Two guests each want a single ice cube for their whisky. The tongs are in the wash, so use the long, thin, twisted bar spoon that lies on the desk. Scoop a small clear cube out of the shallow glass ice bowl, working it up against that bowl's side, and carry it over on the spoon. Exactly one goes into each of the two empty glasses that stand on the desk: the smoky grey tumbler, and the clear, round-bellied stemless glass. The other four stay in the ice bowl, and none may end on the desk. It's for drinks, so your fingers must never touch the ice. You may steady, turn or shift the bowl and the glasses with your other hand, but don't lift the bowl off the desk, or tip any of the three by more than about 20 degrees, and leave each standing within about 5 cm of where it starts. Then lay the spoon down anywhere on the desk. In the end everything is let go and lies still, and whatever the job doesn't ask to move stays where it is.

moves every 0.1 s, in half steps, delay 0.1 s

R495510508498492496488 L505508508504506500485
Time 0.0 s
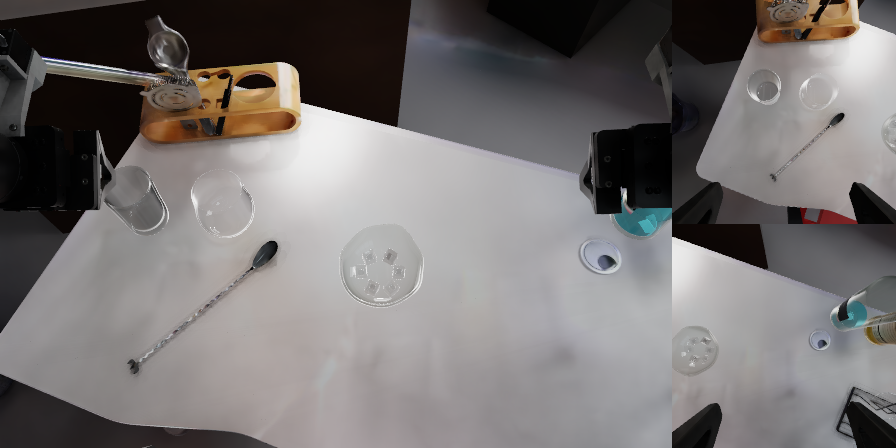C562 R567606314503589546600498499092 L429604317502588547600498500092

R487520517496484494488 L507514515508512497485
R466538525489466489481 L517546533511528493477
R446554532485448483487 L528564546519542490484
R420570533480424478481 L540596553529558488477
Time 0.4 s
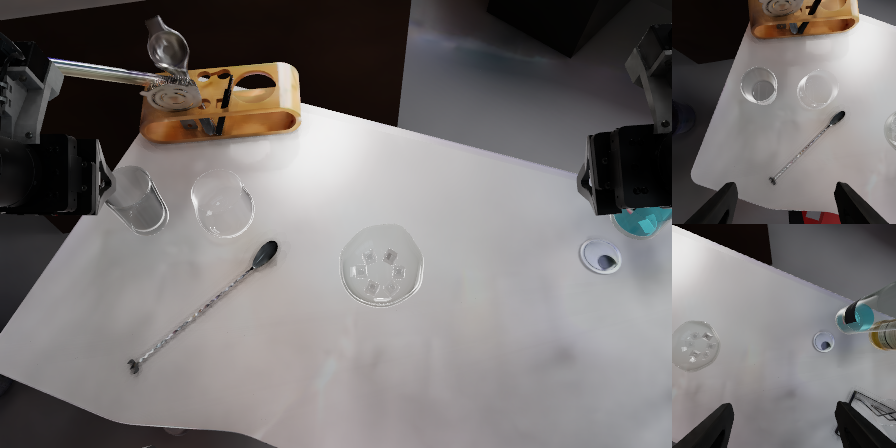C562 R563609316500590543600496508072 L430612319506589545600496495067

R406580532480410474487 L551612558539570485484
R395586522480400472481 L560624547551580484477
R391588513479396470487 L564626541559584481484
R392588499482394471481 L566622521567580483487
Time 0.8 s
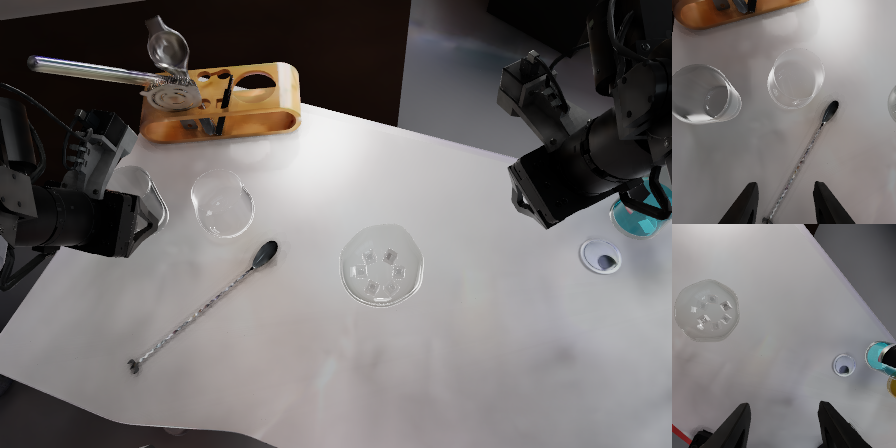C562 R546621320492595530585491552047 L436639321528586543593487466037

R393588491484394471487 L567614511571576482495
R398592476484392473487 L560596501569564484500
R399594468484392473493 L550580500565554487500
R406602457484394475500 L538556501557540489500
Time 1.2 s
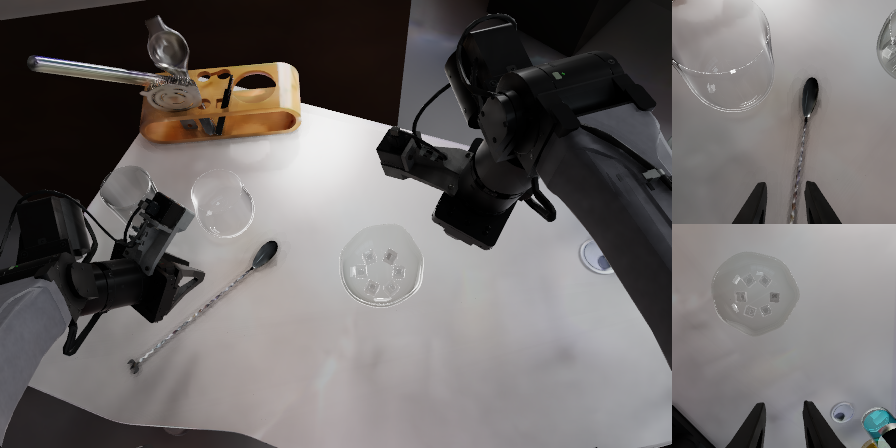C562 R527635317492598516544490589027 L445665316550574545577487437029

R414608453484398475500 L532540499550532492500
R436604455486416479500 L523514506540522495500
R453596462489430483500 L515498511532516495500
R474566474493454491500 L509486513524510496500
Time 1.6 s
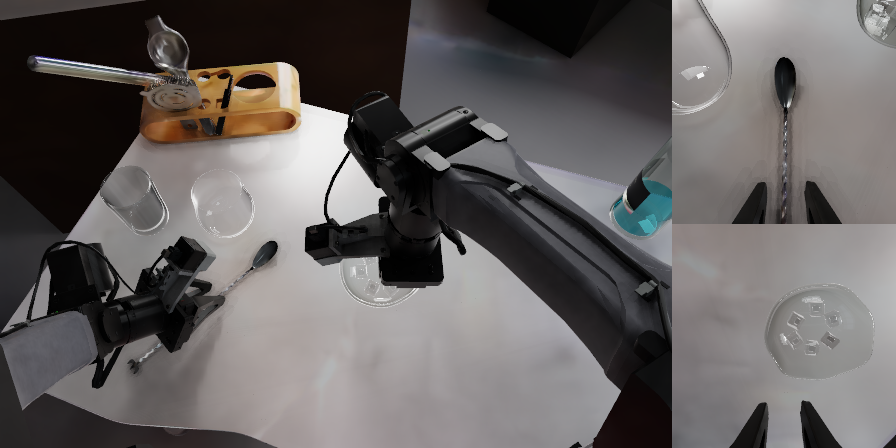C562 R513651310497600504496495600025 L449676313558565549568496426029

R486540481496468494500 L509486509516508495500
R495518488498482496500 L510490501509508493500
R501512490496488496500 L510492497505508492500
R503510488496492494500 L510494495503506492500
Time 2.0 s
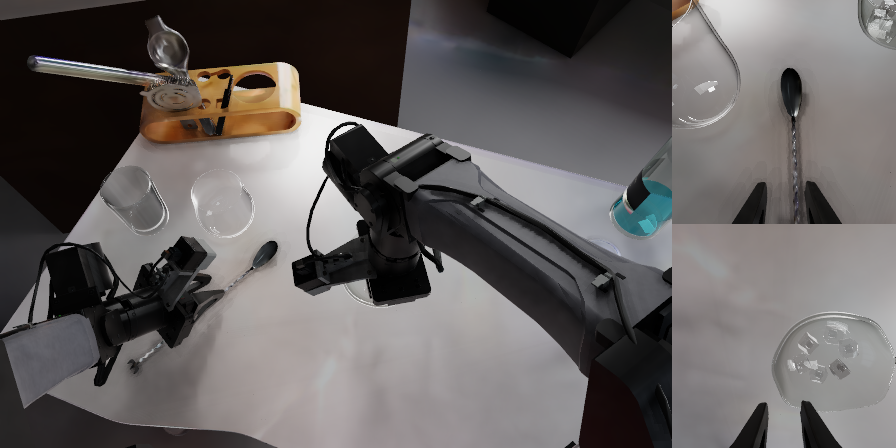C562 R510657308498600504482495598025 L449675316558562553566502425029

R507510485494492495500 L510494495503506492500
R507510485494494495500 L508494495504504494500
R507510483494494495500 L506496496502504496500
R507510485494496495500 L504500496
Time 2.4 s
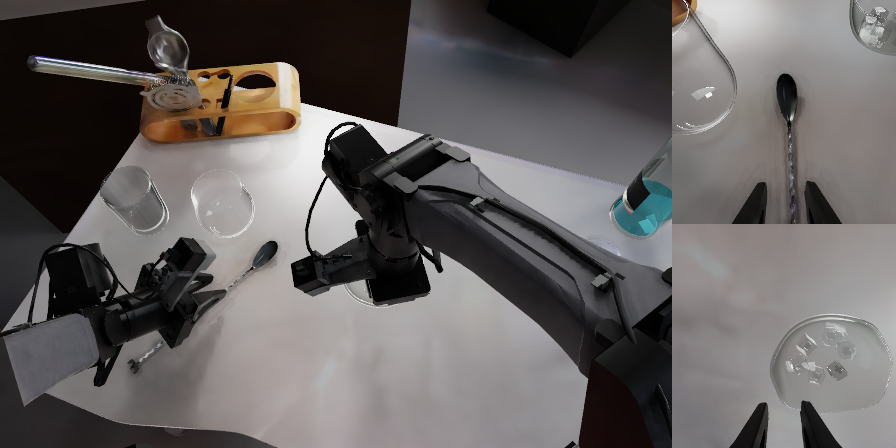C562 R510657308497600504481495598025 L449674315560560553565502424029

R507508487494496495500
R505504492496498494500
R505502492
R505500492
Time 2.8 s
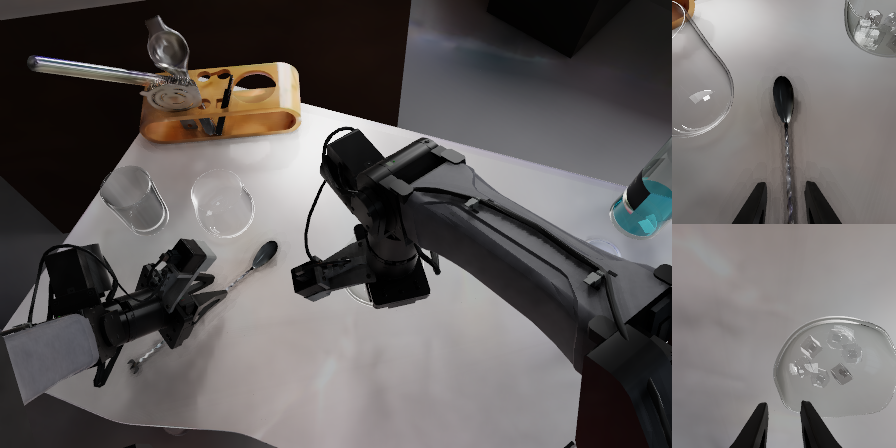C562 R510658308499600503479497598025 L450674315561559552564502423029

R505498494
R504498496
hold
hold
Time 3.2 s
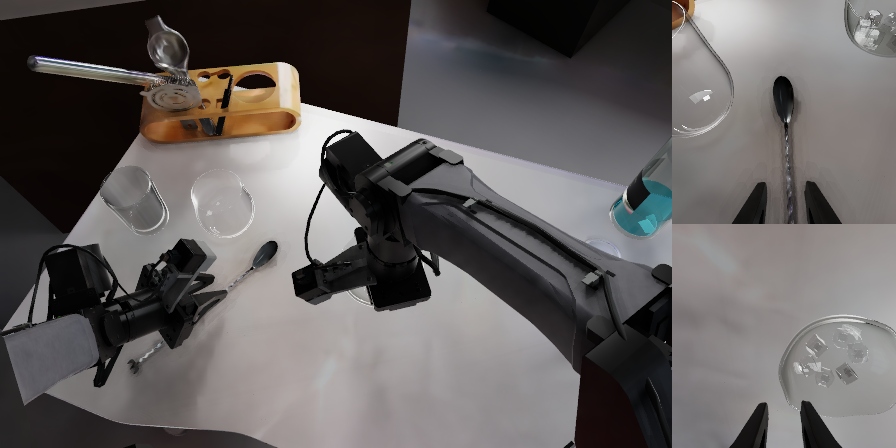C562 R510658307500600502478498598025 L450674315561559552564502423029

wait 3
L498506494494498500500
L495512492492496503500
L495516488488496503500
L493518487486494505500
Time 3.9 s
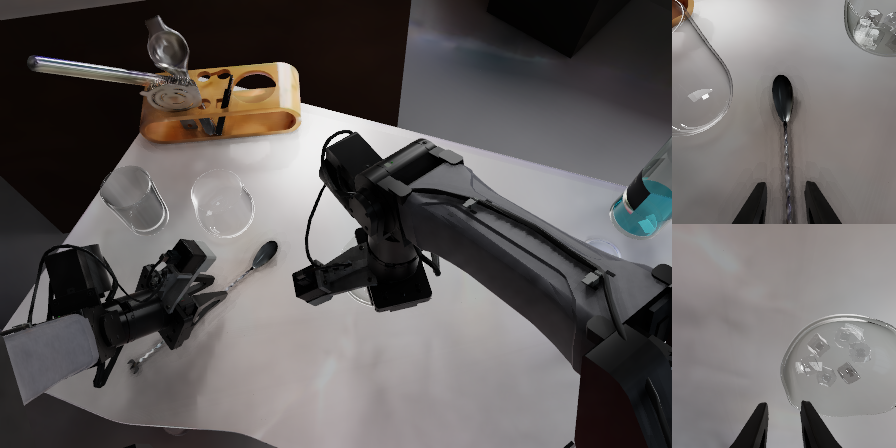C562 R510658306501600501478499598025 L450674315561560552564501423029

L491522485485494507500
L491518489489494507500
L489518489489494507500
L489520487487494509500
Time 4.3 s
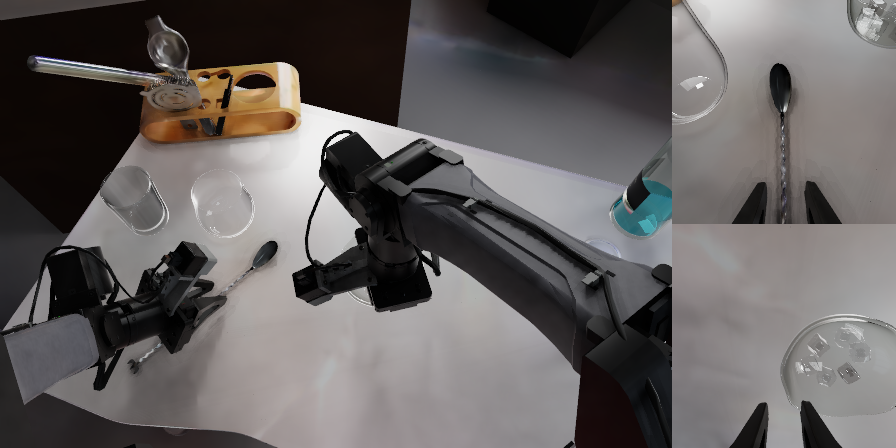C562 R510658306501600501478499598025 L449676313560563550565498424029

L489518487489494507500
L489520487487494509500
L487520487487494509500
L487520489489494509500
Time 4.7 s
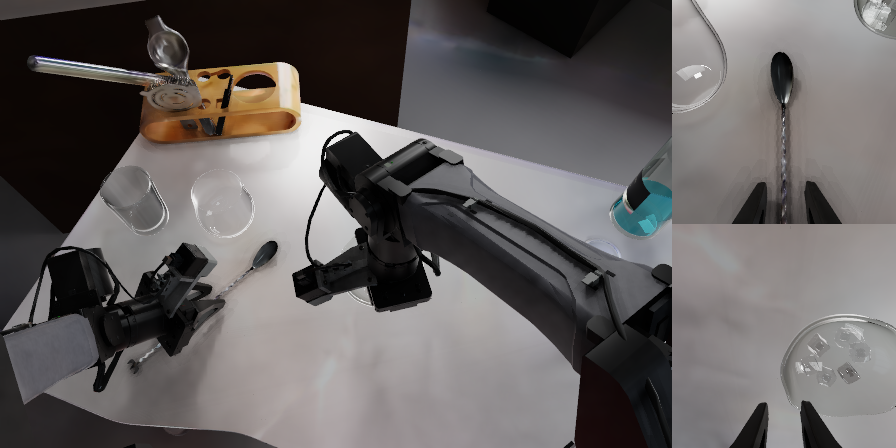C562 R510658306501600501478499598025 L448678312558566549566497425029

L487520489489494511500
L487520487487494511500
L487518487489494511500
L500500500500500500500
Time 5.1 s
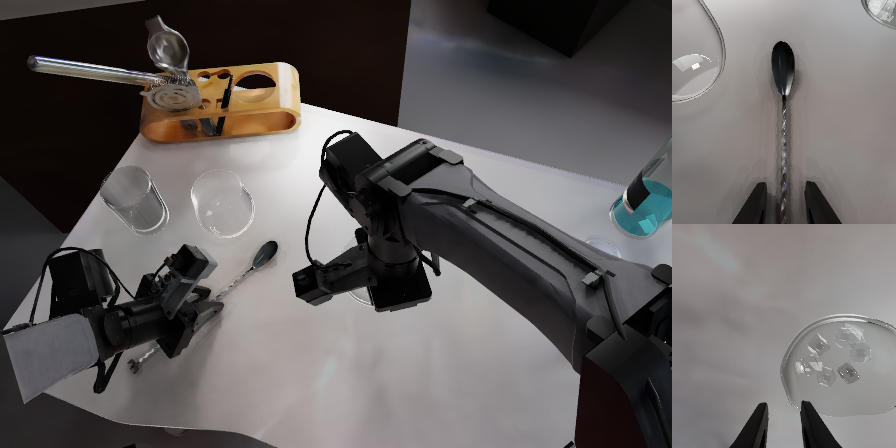C562 R510658306501600502478499598025 L448679312556567548567497426029

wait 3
L498504494496498502490
L493508491494498504490
L493508491494498504476
L493506493494498504481
L495506492494498504495
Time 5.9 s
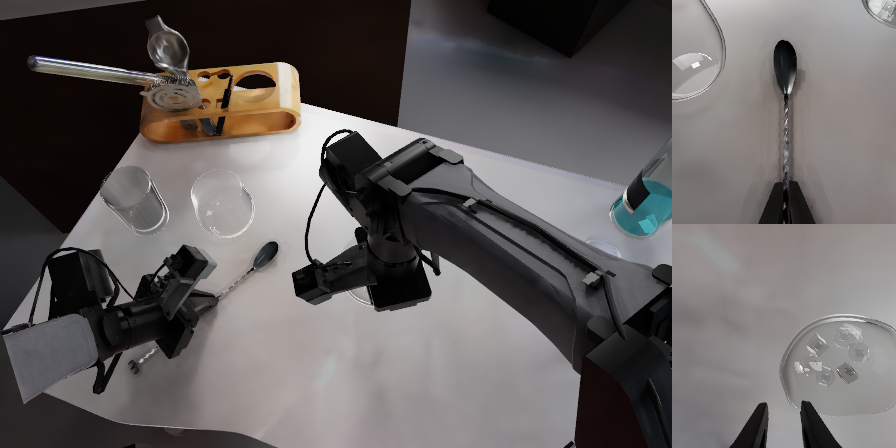C562 R510658307501600502478498598025 L448679312556568548567497426005

L495506492494498504500
L496506494494498504500
L495506492494498504500
L496506494494498504497
L496506494494498504497
L496506494494498504497
L496506494
L498504496
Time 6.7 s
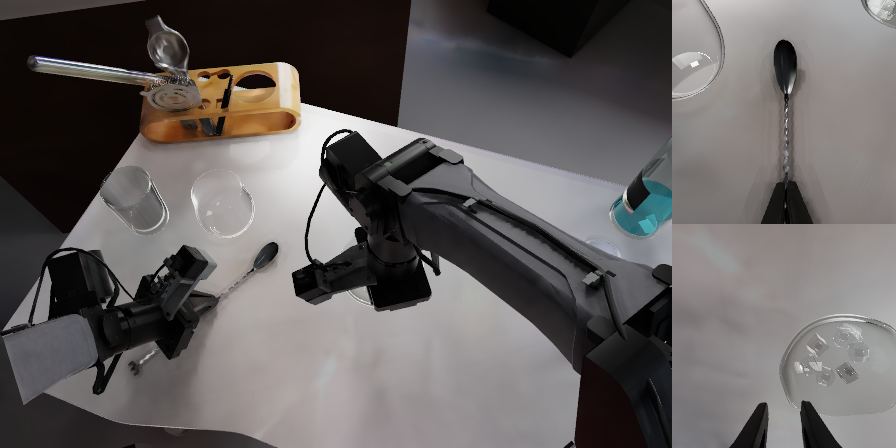C562 R510658307500600502478498598025 L448679311556568548567496426004

L496504498
L496504498
L496504500
L496504500
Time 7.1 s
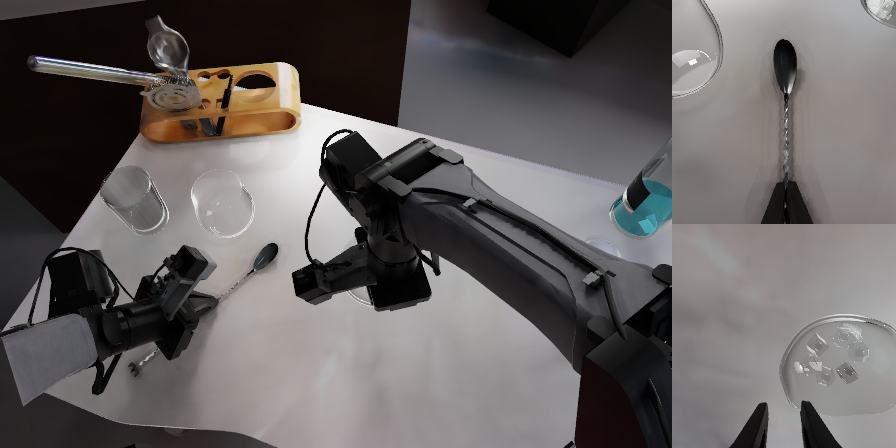C562 R510658307500600502478498598025 L448679311556568547567495426004

L496504500
L496504500
L496504500
R500506500 L498494496498500502504
R498510500 L499484492494500500500
R496522498500498502500 L501466490
R494534496 L505446494
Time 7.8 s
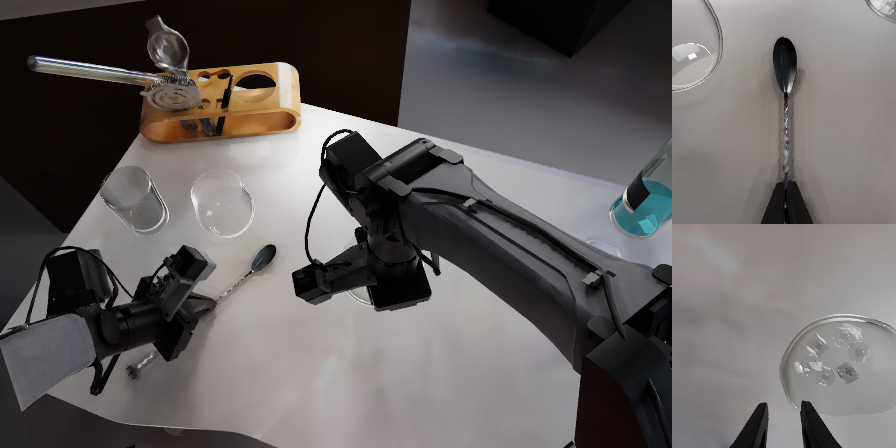C562 R510658307500600502478498598025 L447678310554571545568494427004

R496548494 L508420499502502494500
R497560490 L513394511509506491500
R497564492 L516378521517506489500
R498562494 L518376523519508488500
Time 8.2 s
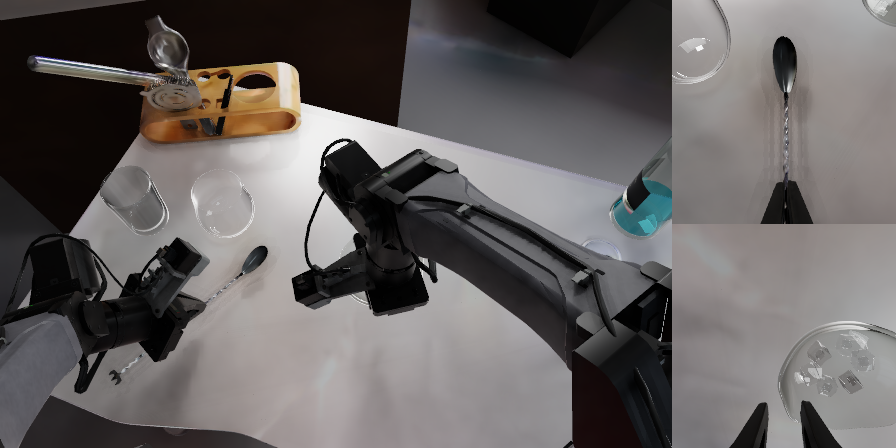C562 R510662307500600502478498597025 L445670308549576542570494429004

R498556496 L520392518517508487500
R498550496 L519402516517508487500
R498540496 L520428518517508487500
R500534494 L520444520517508487500
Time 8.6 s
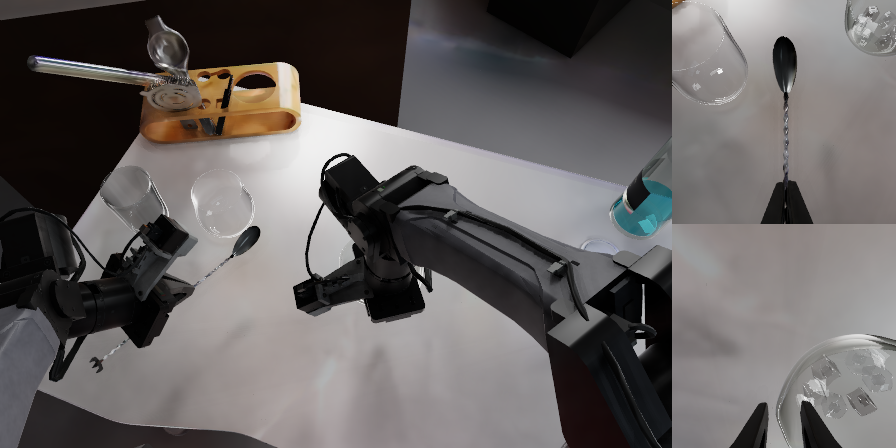C562 R509668307500600503478498597025 L445658308548576543571495429004

R501526492 L520456522517508487500
R503524490 L518458527521508486500
R503522488 L517458531523508486500
R505522488 L517456533523508486500
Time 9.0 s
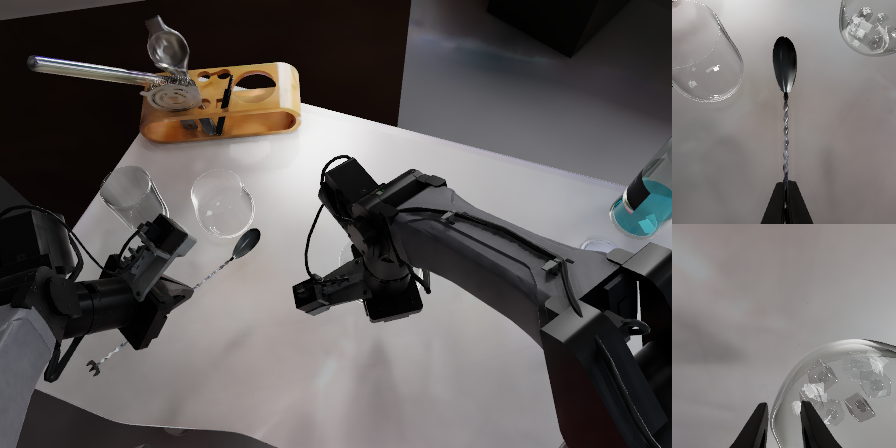C562 R509669308499600504478496597025 L445657307549577541571493430004

R505522486 L519458531523508486500
R505522486 L518464527519508486500
R503518488 L518474519515506489500
R500510494 L513480515513504491500
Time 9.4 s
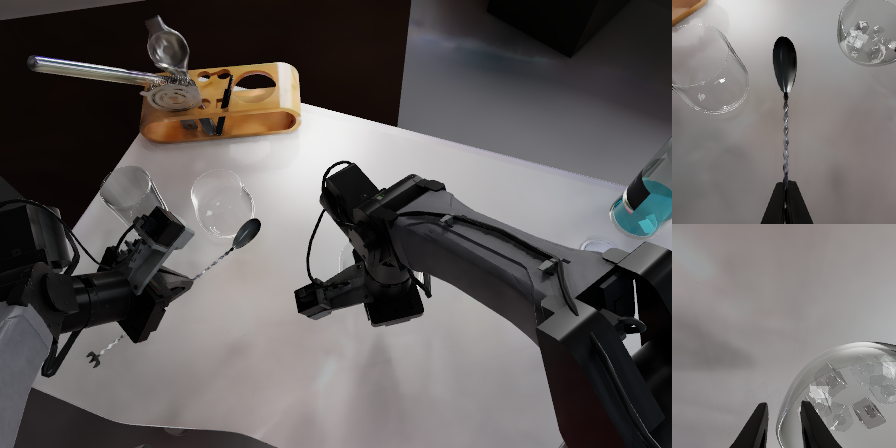C562 R510671306500600502478498597025 L445654309551574544570495428004

L511486509509504493500
L506490505505502494500
L504496500
hold
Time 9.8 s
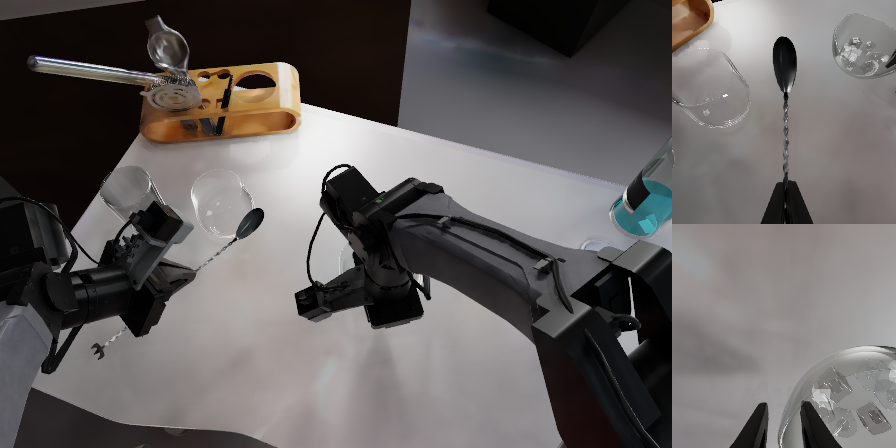C562 R509672306500600502478498597025 L447652311554570547568496427004

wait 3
L500504498
L500504498
L500504498
L498504498
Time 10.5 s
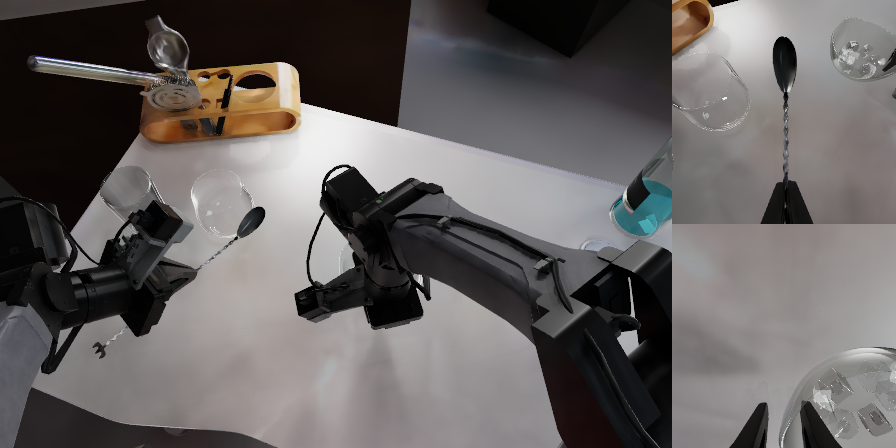C562 R509672306500600502478498597025 L447652311555569547568496426004

L498504498
L500504498
L500504498
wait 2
L500504498
R502498500500498500494 L500502496496496502500
R502498500500498500494 L497500492492494503500
R502498500500498500487 L499498492490492505500
R502498500500498500489 L503496492488490503500
R506498500500490500493 L507494489484488501500
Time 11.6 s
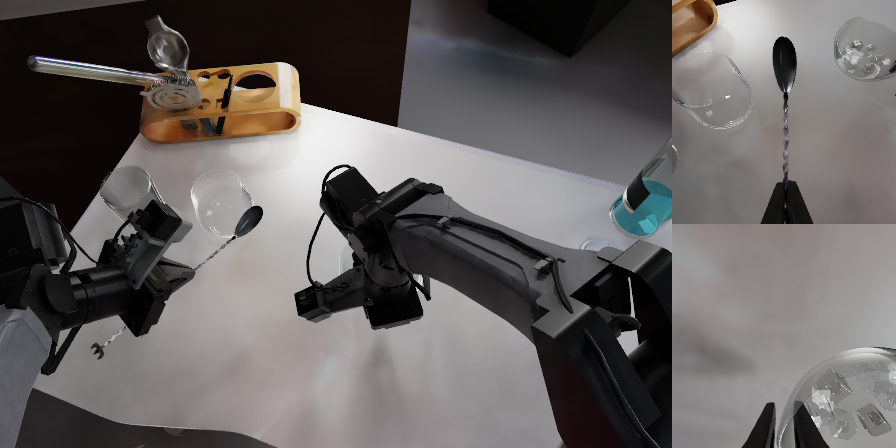C562 R509672306499600502478498597013 L447651311553570548569497428004

R512498499500482500500 L509494489482488501500
R520496498500468500500 L511494487480486502500
R530496498500456500500 L511492487478484502500
R536494495500448500500 L513488487478480504500
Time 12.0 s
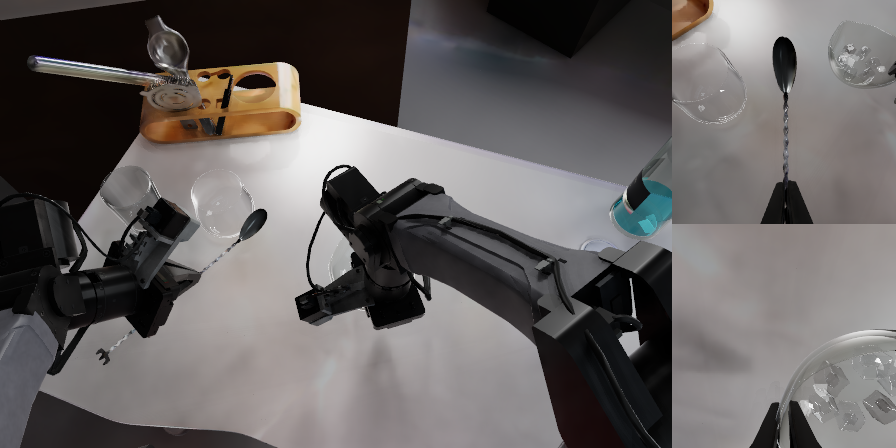C562 R510672306499600503470497595008 L449651310551573545572493431004

R540494493500444498500 L513484487476478504500
R535494491500448498500 L517484487474474504500
R531492491500454498500 L515484487472472502500
R523492492500468498500 L519488484468468503500
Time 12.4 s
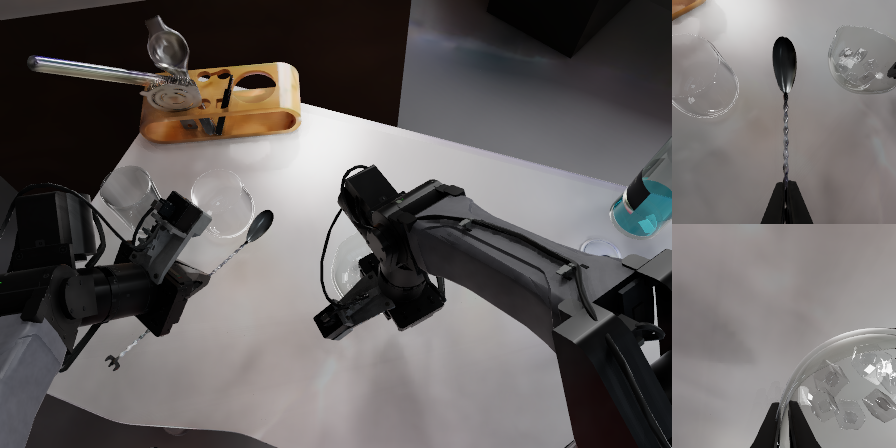C562 R514672306498600503449496586008 L453649308547578542576488436004

R517494493500480498500 L519490482466466503500
R514492495500488500517 L523490482462464503500
R512488495500492500517 L523490484460460503500
R506470504508496503511 L529488486458456503500
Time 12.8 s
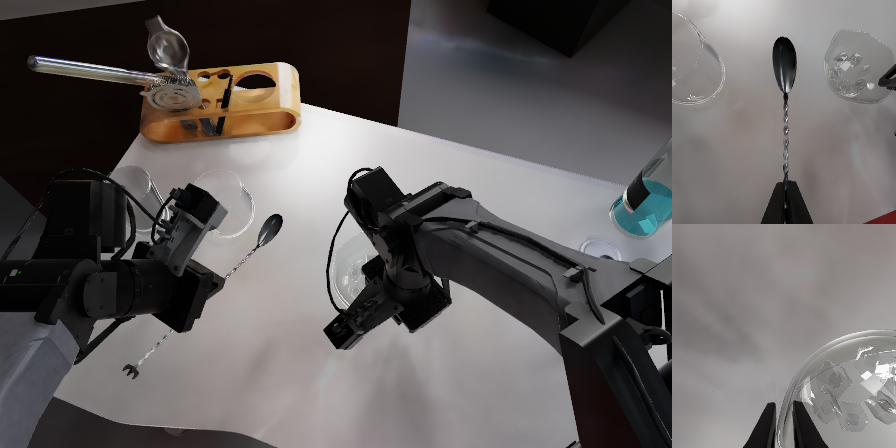C562 R515673305498600502441497581019 L458647306543583536583480447004

R503452510515498509500 L533488485456454504500
R501434514521498512500 L537488485452450502500
R501424516525498514500 L539484487452448500500
R501428512523498512500 L545482490452444498500
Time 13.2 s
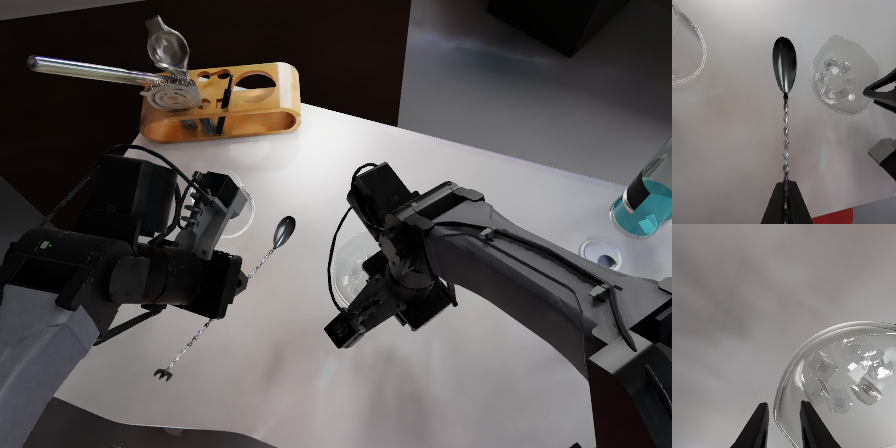C562 R514667306494599509440490580025 L467644304539588527589471465004

R503436510521500510500 L552482492450444496500
R522436522513524513500 L560480495447442492500
R539430535509548513500 L566478497445440486500
R564408553508582521506 L570478502443438485500
